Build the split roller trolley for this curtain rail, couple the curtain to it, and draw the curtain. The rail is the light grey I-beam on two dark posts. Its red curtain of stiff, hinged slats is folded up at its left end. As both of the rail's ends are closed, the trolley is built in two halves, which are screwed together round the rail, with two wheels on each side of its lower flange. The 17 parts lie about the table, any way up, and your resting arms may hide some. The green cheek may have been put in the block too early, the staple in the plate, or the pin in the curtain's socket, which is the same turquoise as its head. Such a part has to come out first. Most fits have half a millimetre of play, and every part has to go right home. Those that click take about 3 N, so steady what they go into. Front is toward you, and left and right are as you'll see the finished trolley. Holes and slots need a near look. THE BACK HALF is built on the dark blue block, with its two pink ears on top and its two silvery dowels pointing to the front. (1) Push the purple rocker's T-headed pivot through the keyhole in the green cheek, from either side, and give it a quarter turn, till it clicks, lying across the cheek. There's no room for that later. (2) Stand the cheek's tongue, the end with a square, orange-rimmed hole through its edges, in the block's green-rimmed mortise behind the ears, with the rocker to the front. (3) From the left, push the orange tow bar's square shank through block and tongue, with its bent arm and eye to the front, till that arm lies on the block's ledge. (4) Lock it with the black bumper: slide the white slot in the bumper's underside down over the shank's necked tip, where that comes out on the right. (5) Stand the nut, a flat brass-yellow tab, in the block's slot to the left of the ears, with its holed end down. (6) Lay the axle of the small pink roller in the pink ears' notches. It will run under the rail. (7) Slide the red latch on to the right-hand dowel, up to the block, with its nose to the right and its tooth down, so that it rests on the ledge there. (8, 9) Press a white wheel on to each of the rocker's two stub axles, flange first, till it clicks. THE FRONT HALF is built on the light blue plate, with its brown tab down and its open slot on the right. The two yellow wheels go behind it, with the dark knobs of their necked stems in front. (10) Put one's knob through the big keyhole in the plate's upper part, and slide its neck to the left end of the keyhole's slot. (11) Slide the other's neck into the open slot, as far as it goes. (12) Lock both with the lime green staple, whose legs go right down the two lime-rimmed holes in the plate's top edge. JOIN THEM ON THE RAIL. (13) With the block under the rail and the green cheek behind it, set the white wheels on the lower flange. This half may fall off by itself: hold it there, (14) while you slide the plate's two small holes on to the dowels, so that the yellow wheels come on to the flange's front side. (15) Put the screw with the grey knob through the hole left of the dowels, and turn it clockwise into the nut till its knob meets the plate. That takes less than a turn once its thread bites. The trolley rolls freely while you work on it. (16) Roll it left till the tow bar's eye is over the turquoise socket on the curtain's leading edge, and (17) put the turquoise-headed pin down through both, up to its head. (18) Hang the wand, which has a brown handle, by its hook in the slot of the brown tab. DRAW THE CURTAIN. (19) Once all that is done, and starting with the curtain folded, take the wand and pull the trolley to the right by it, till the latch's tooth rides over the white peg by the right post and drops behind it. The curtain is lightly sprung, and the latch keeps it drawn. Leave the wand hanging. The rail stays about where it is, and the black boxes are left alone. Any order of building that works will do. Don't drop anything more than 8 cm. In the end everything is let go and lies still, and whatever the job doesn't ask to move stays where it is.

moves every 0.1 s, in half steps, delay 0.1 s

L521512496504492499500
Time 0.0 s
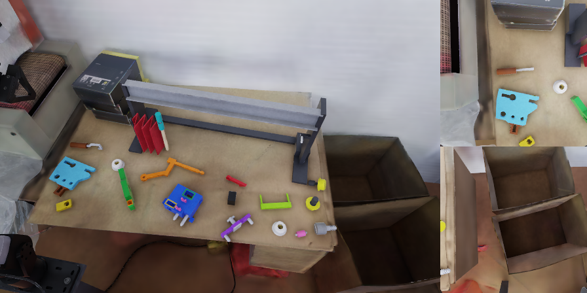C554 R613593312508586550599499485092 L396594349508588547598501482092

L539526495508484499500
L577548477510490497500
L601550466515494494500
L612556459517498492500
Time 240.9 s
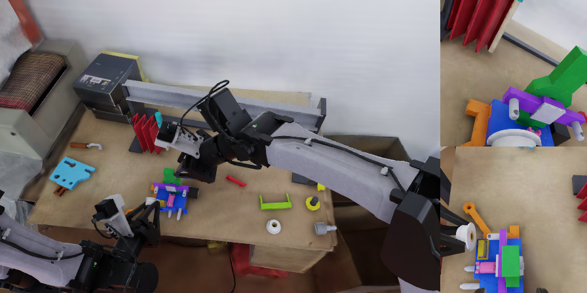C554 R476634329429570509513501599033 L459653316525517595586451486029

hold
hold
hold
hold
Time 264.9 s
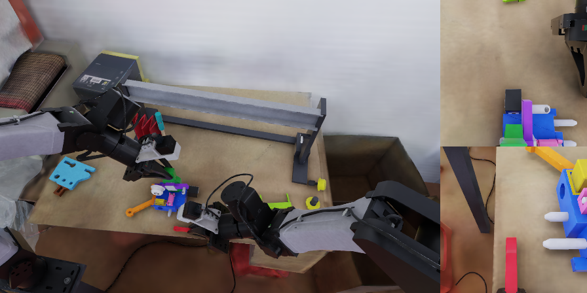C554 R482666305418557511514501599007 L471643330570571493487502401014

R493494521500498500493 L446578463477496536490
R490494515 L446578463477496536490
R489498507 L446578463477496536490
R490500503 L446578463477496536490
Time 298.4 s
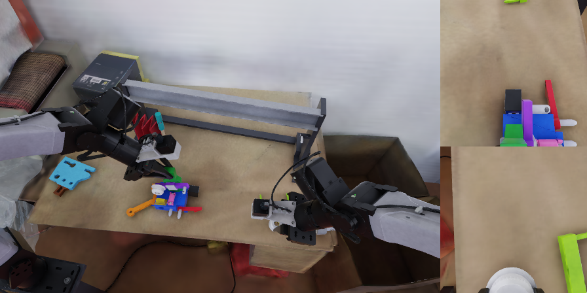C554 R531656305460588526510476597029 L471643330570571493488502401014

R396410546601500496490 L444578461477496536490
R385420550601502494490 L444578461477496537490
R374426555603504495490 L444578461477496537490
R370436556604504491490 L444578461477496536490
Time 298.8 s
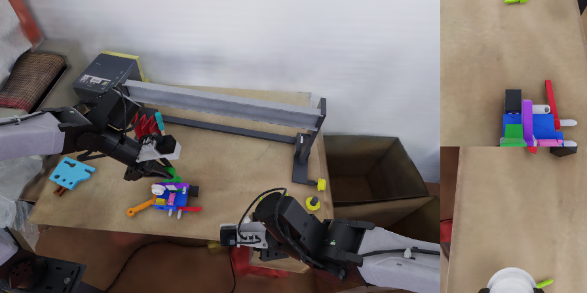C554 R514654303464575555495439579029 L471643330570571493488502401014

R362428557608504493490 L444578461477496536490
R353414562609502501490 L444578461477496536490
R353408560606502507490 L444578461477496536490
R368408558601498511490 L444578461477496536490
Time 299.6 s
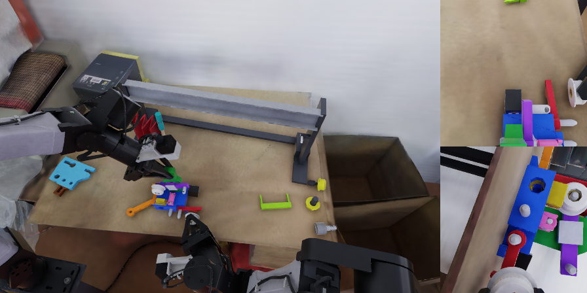C554 R481662310461522589468406509029 L471643330570571493488502401014

R473416539527504524490 L444578461477496537490
R482426532517506522490 L444578461477496536490
R488440529513506522490 L444578461477496536490
R491448525512506520490 L444578461477496537490
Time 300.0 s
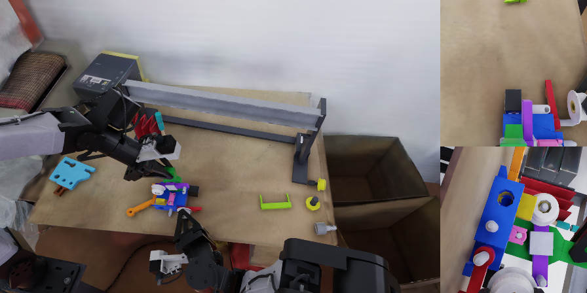C554 R478657312459514590470404501029 L471643330570571493488502401014

R491450523510506517490 L444578461477496537490
R491454523510506517490 L444578461477496536490
R491454523508506517490 L444578461477496536490
R494460519508504515490 L444578461477496536490
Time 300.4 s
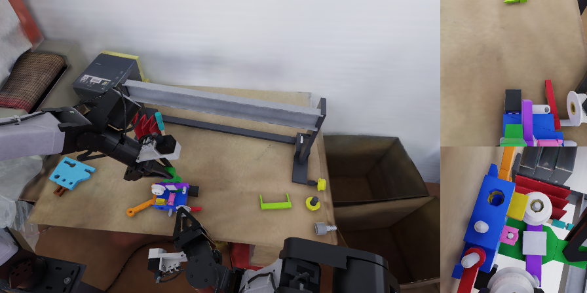C554 R477655313460511591473404500029 L471643330570571493488502401014

R499472512505504511490 L444578461477496537490
R500484504503502506490 L444578461477496537490
R498492502 L444578461477496536490
R498496500 L444578461477496536490
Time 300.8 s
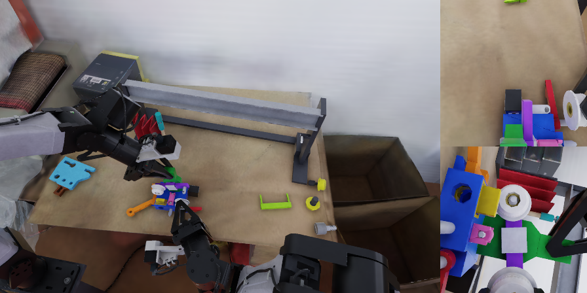C554 R477651315461507592478403498029 L471643330570571493488502401014

L444578461477496537490
L444578461477496537490
L444578461477496536490
R499500506 L444578461477496536490
R498498514502500500490 L444578461477496536490
R500498518 L444578461477496537490
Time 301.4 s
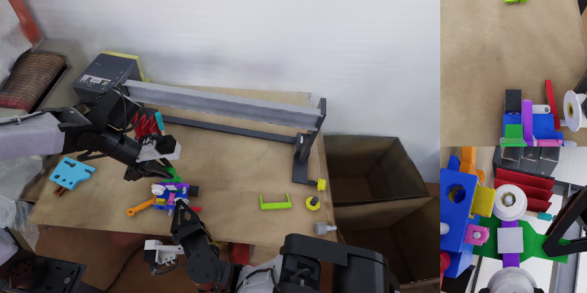C554 R477651316461506592478402498029 L471643330570571493488502401014

R500500520 L444578461477496537490
R500504514502498498490 L444578461477496536490
R497504508 L444578461477496536490
R494504503 L444578461477496536490
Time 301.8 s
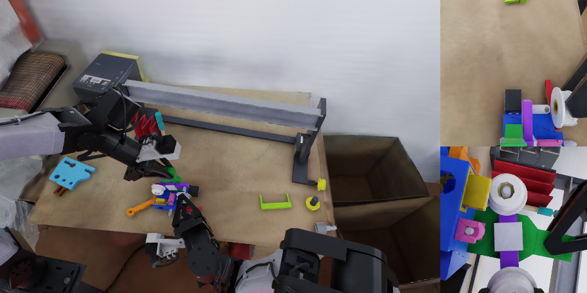C554 R478651319464505593478403497029 L471643330570571493488502401014

R492502499 L444578461477496537490
R492500499 L444578461477496537490
R492500499 L444578461477496536490
R492502499 L444578461477496536490
R492502499 L444578461477496537490
R492502499 L444578461477496537490
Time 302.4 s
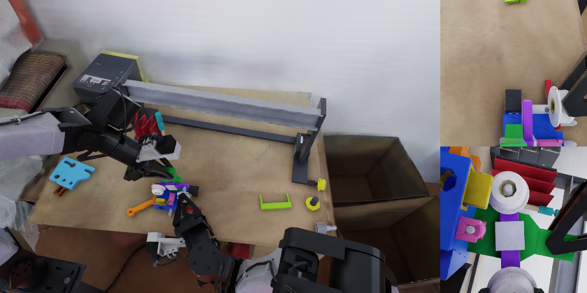C554 R478651319463505593478403497029 L471643330570571493488502401014

R494502497 L444578461477496536490
R496500498 L444578461477496536490
L444578461477496537490
L444578461477496537490
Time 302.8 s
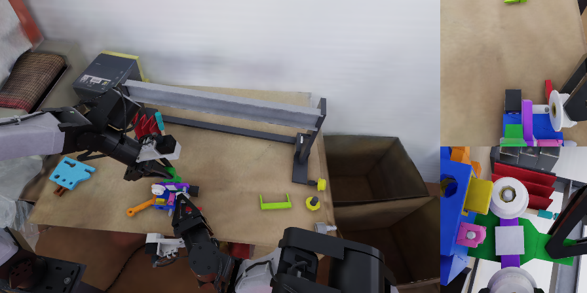C554 R477651319462505592478403496029 L471643330570571493488502401014

L444578461477496536490
L444578461477496536490
R503500504 L444578461477496537490
R507500509500502500490 L444578461477496537490
R510500513 L444578461477496536490
R512500516500506500490 L444578461477496536490
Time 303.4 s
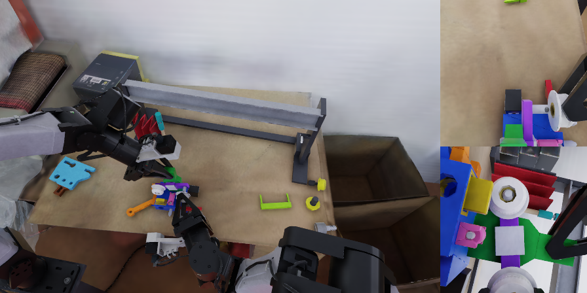C554 R478651320462505593478403496029 L471643330570571493488502401014

R509500509 L444578461477496537490
R505500505 L444578461477496537490
R504500502 L444578461477496537490
R504500502 L444578461477496536490
R504500502 L444578461477496537490
L444578461477496537490
L444578461477496536490
L444578461477496537490
L444578461477496537490
R504502500 L444578461477496536490
R504502500 L444578461477496536490
R504502500 L444578461477496536490
R504502500 L444578461477496537490
R504502500 L444578461477496537490
R504502500 L444578461477496536490
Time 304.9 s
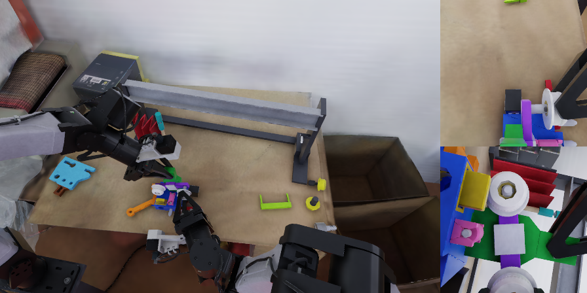C554 R478651320463505593478402496029 L471643330570571493488502401014

L444578461477496537490
L444578461477496537490
R504502500 L444578461477496537490
L444578461477496536490
L444578461477496536490
L444578461477496536490
L444578461477496537490
L444578461477496537490
L444578461477496537490
L444578461477496536490
R499502506500496500490 L444578461477496536490
R497500512500494500490 L444578461477496536490
R498500520 L444578461477496537490
R499498526 L444578461477496537490
R517494542502504502490 L444578461477496536490
R538490555502516502490 L444578461477496536490
R549488560503522504490 L444578461477496537490
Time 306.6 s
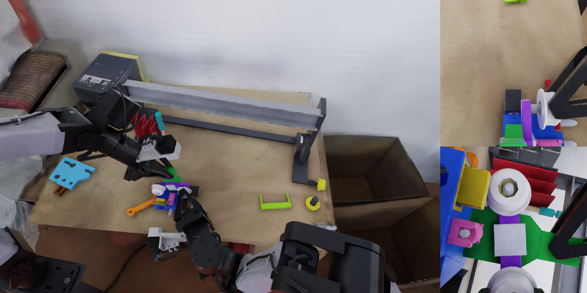C554 R478651323463505593478402496029 L471643330570571493488502401014

R560484568503528504490 L444578461477496537490
R559484564503526504490 L444578461477496537490
R555484557503524504490 L442578461477496537490
R554484553503524504490 L441578456477498537490
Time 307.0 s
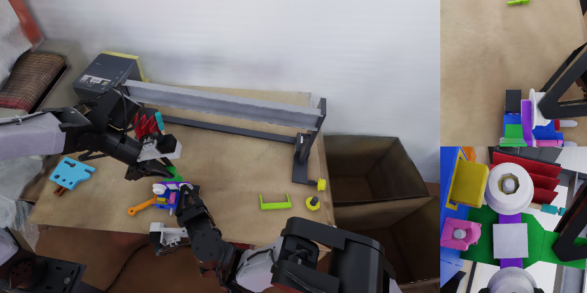C554 R479651325464505593478402497029 L472643331571570494488503401014

R552484551503524504490 L439578456477498537490
R552484551503524504490 L439578456477498537490
R552484553503524504490 L439578456477498537490
R552484551503524504490 L439578456477498537490
R552484551503524504490 L439578456477498537490
R536490537502516502490 L439578456477498537490
R518496520500508502490 L441578456477498537490
R509500511500504500490 L439578456477498537490
R502504502500500500490 L439578456477498537490
R504506502 L439578456477498537490
R505510505 L439578456477498537490
R505512505 L439578456477498537490
R505516505 L439578456477498537490
R505514505 L441578456477498537490
R505510505 L439578456477498537490
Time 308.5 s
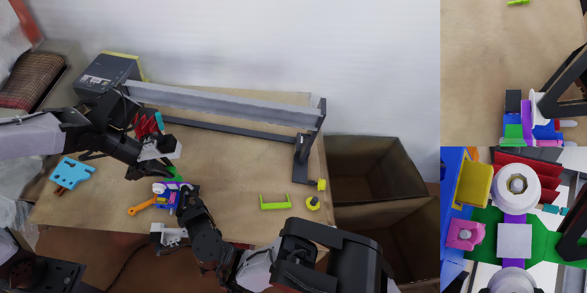C554 R479653325464505593478403497029 L472643331571570494488503401014

R503502504 L439578456477498537490
R503500504 L439578456477498537490
R503500504 L439578456477498537490
R503500504 L439578456477498537490
R503500504 L439578456477498537490
R503500504 L439578456477498537490
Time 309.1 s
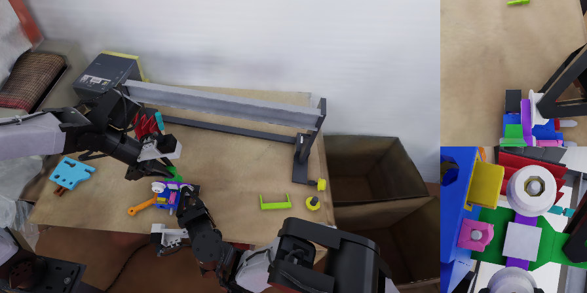C554 R479653325464505593478403497029 L472643331571570494488503401014

R504500502 L439578456477498537490
R503500504 L439578456477498537490
R503500504 L439578456477498537490
R504500502 L439578456477498537490
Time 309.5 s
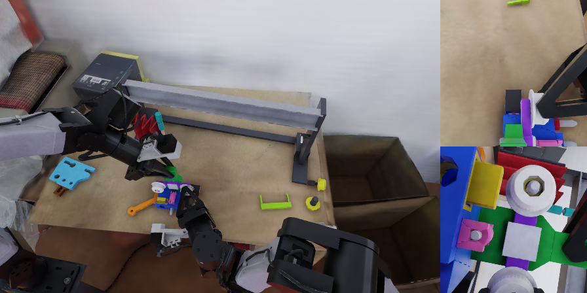C554 R479653325463505593478402497029 L472643331571570494488503401014

R504500502 L439578456477498537490
R504500502 L439578456477498537490
R504500502 L439578456477498537490
R504500502 L439578456477498537490
R504500502 L439578456477498537490
L439578456477498537490
L441578456477498537490
L439578456477498537490
L439578456477498537490
L439578456477498537490
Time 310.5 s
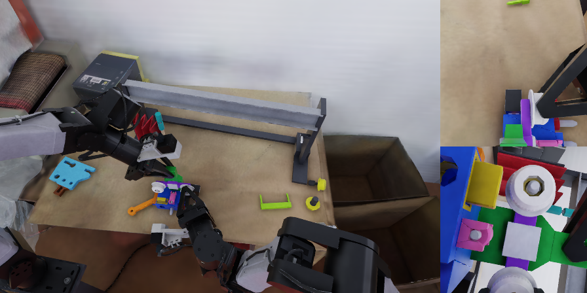C554 R479653325463505593479402496029 L472643331571570494488503401014

R502500502500502500515 L470540478488498519490
R502500502500502500515 L500502500500500500490
R505498491500502502512 L500502500500500502515
R492496467502494502500 L496506500500500504515
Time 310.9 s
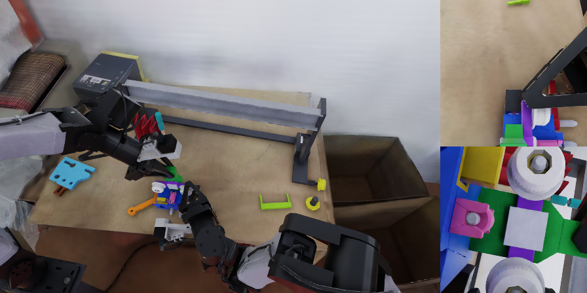C554 R484653329470505595478402498043 L472643331571570494489503401021

R485494442501488504500 L487502494497500506513
R482488431501488504500 L479494489495502505500
R483488425499486506500 L467482490496504503500
R483488425495486505500 L461468489496504503500
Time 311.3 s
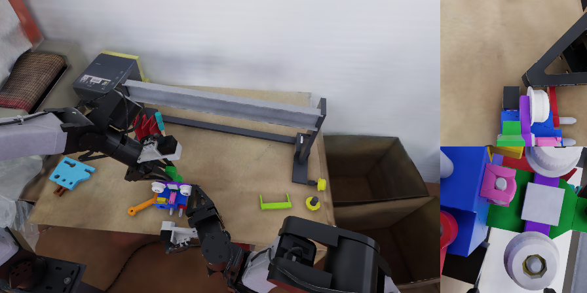C554 R486655324470504595478402498043 L470645330569572492488501401027

R485482428484482514500 L458452495
R485474428475478523500 L463436493500504496500
R498448405463476540500 L462426495501500494500
R509422382453476555500 L458426495496496498500
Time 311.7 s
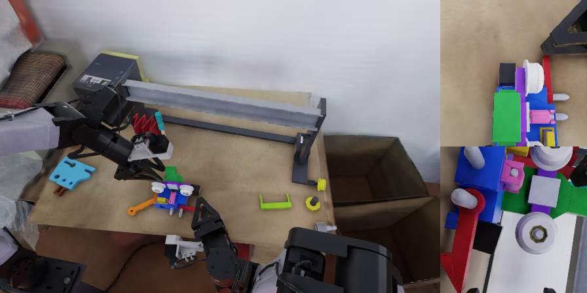C554 R492653314466512593486401508043 L463642331566575493490499400027

R518408357448476564500 L480408485498486504500
R525410348446478566500 L501388476501480510500
R536428343444482562500 L564404470507478509500
R547446345441486553500 L615432468507478505500
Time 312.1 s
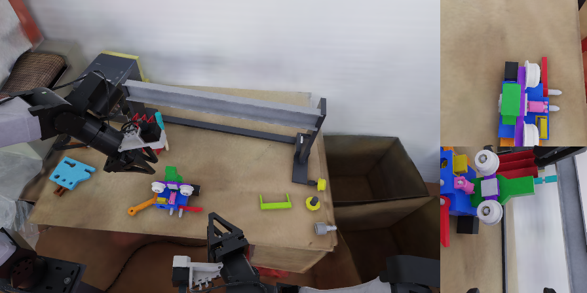C554 R498635292452518586519407530043 L468629327564577497494501400027

R547462361444488545500 L637482471503478508518
R547474381447492538500 L647510488501476508518
R534482407463492524500 L647526502501476506510
R519484424476488511500 L649526504503478504500
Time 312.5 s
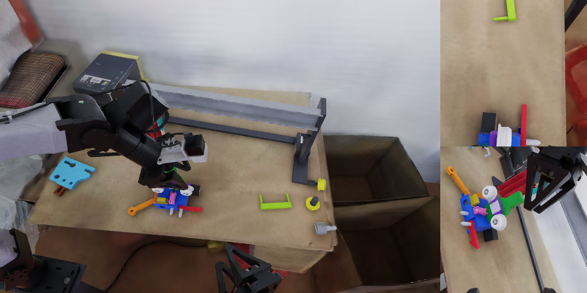C554 R503627276444524579537421550043 L490636320556583497497498400045

R508490449487490504500 L648528506506480503500
R502490464492492501500 L648530506506482501500
R499490474494494501500 L644540508506482503500
R497486475496492503500 L642548509505484505500
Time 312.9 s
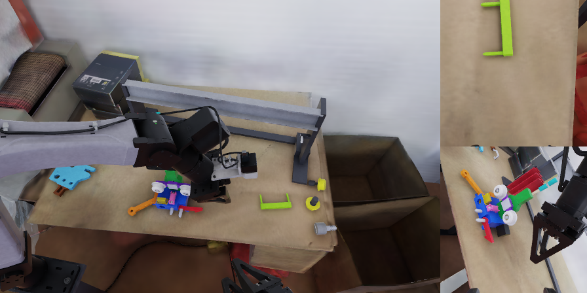C554 R505628274444526579537423552043 L510645318551586499501498400045

R493482475496490503500 L625546513506486503500
R493482475496490503500 L603544515504488502500
R493482479498492504500 L564532518502490500500
R492486485498494504500 L544522520502492500500
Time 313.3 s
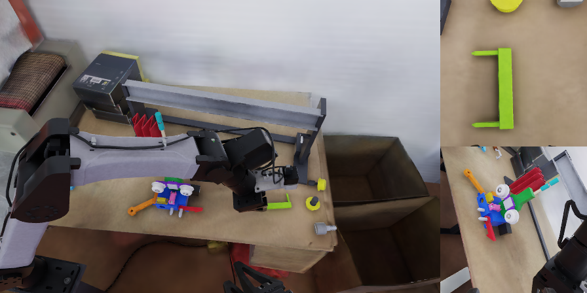C554 R505627272442526577536423553043 L529656319550587502504500400045

R491490491 L522506515502494500500
R495494495 L517492512504496499500
R496496498 L509486509
R496498498 L507484507
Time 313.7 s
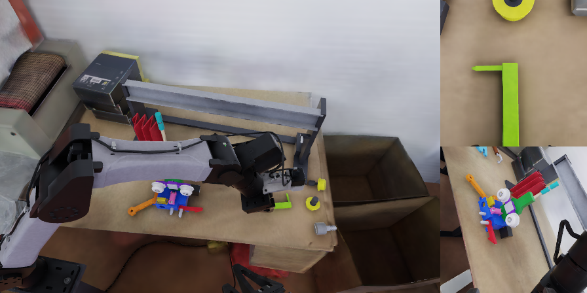C554 R504626271442526577536424553043 L531659320549587502505500400045

R496500498 L507484507
R496500498 L507484507
R496502498 L505488505
hold
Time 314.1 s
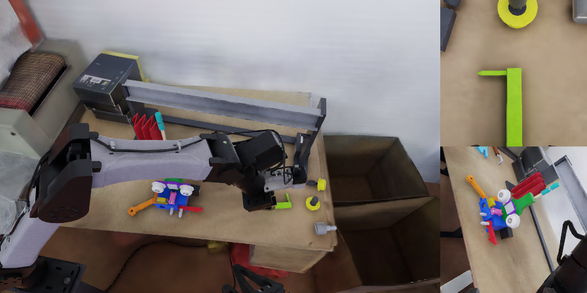C554 R504626271441526576536424554043 L532656320551586504506501400045

L498504500
L498504498
hold
hold
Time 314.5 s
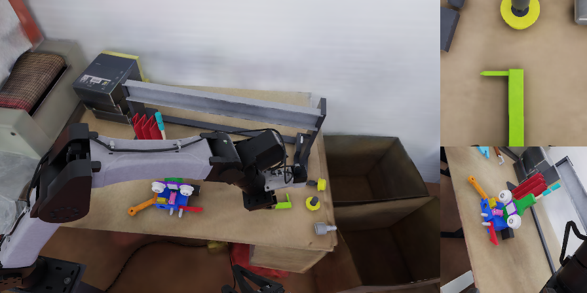C554 R504626271441527576536424554043 L532657320550587504506501400045

hold
hold
L516518502
L530536504500500496500
L532548502
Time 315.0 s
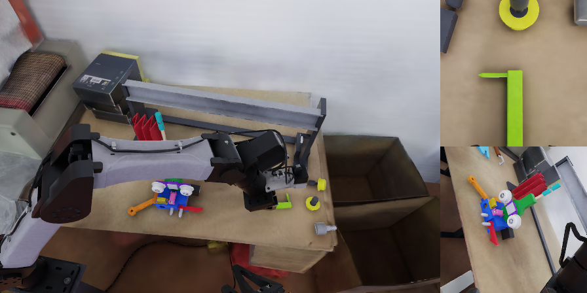C554 R504626271441526576536424554043 L533660320549587503506500400045

L526548499500500498500
L528528501
L530508506501500492500
L525496507501500490500
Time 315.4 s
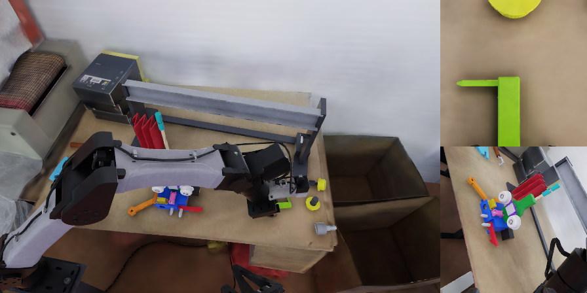C554 R504626271441526576536424554043 L535667320547588503506500400045

L517498506501500492500
L511496505503500494500
L511496505503500494500
L511496505503500494500
L512496503501500494500
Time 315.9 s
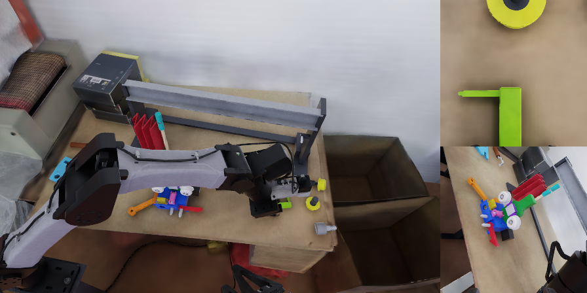C554 R504626271441526576536424554043 L536667320548588503506500400045

L510496503
L508496503
L504496502
hold
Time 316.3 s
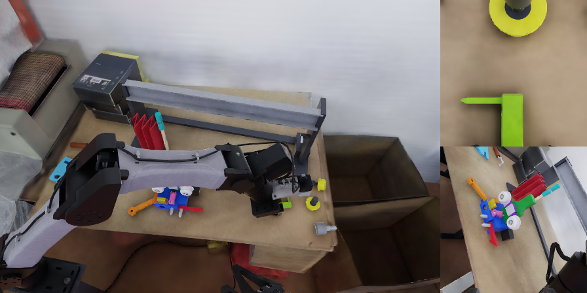C554 R504626271441526576536424554043 L537666320550587504506501400045

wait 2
L500498502
L502494502500500498500
L502494502
L502494502
L500496500
L500496500
hold
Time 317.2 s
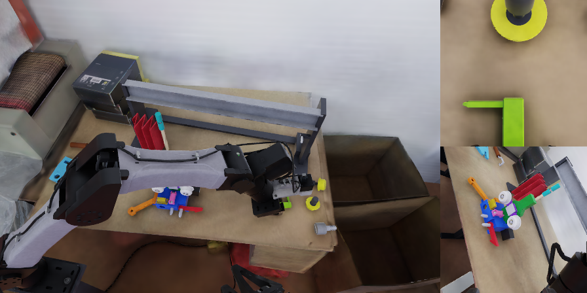C554 R504626271441526576536424554043 L538666321551586504506501400045

hold
hold
hold
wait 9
L500494500
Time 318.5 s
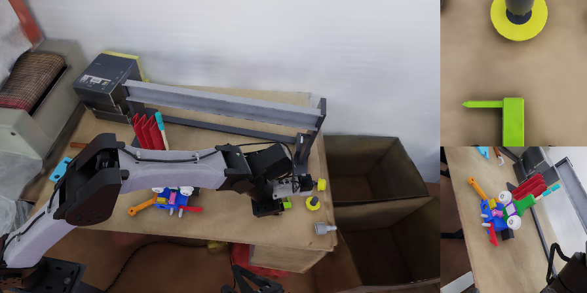C554 R504626271441526576536424554043 L538666320550586504506501400045

L500494500
L500494500
L500494500
L500494500
L500494500
L500494500
L500494500
L500496500
L500496500
L500494500
L500494498
L500496498
L500496500
L502494500
L502494500
L502494500
L502494500
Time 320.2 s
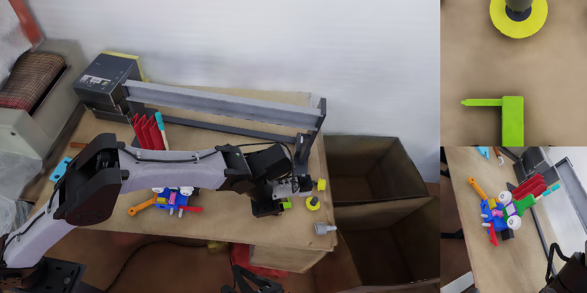C554 R504626271441526576536424554043 L537666320550586504506501400045

L502496500500500500460
L502498500500500500460
L502498500500500500477
L502498500500500500489
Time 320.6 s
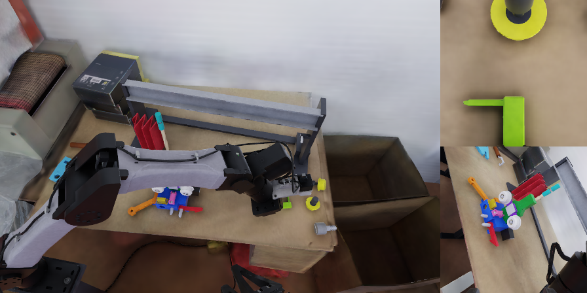C554 R504626271441526576536424554043 L537666320550586504506501400013

L502500500500500500489
L502498500500500500489
hold
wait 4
L498504500
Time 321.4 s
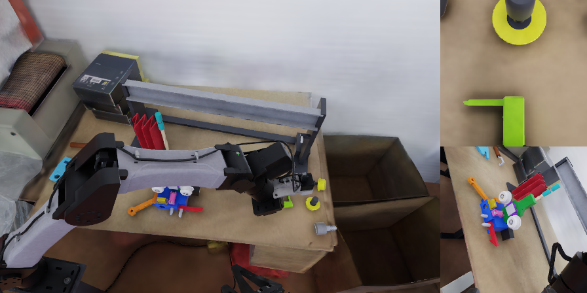C554 R504626271441526576536424554043 L538665321551586504506501400013

L496506500
L498504500
L498504500
L498504500
L498504500
L498504500
L498504500
L498504500
L498504498
L498504498
hold
L498504500
L498504500
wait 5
L496496500500500502490
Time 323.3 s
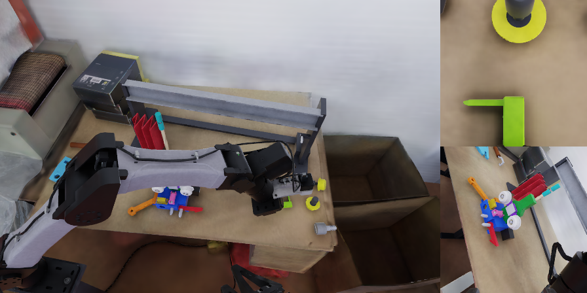C554 R504626271441526576536424554043 L538666320550586504506501400013

L492486497500500504490
L494470497
L496454500
L494428497500504496490
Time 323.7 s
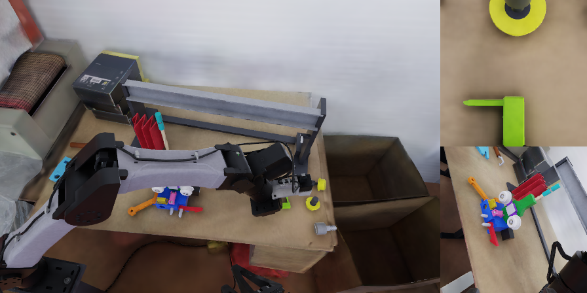C554 R504626271441526576536424554043 L536665320548588503506500400013

L495408493503508490490
L455414476506522487490
L416430459506534487490
L398472457505536493490
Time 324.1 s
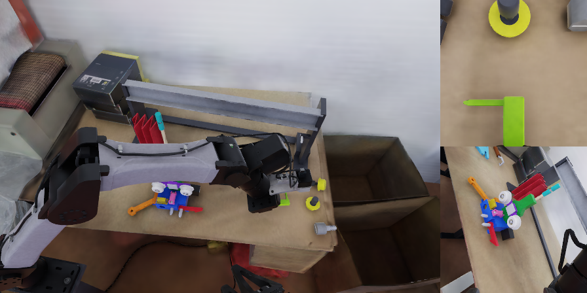C554 R504626271441526576536424554043 L525656315548588499498500400013

L421496470505530491490
L453520486503518492490
L469534492500510496490
L494518499501506494490
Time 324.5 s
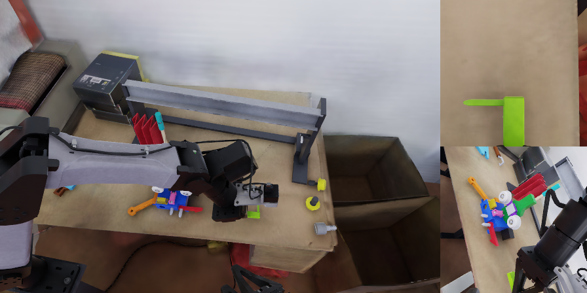C554 R504626271441526576536424554043 L514661311546589495491499400013

L508496503503504490490
L517482508503504488490
L515482508503504490490
L511484505503504492490
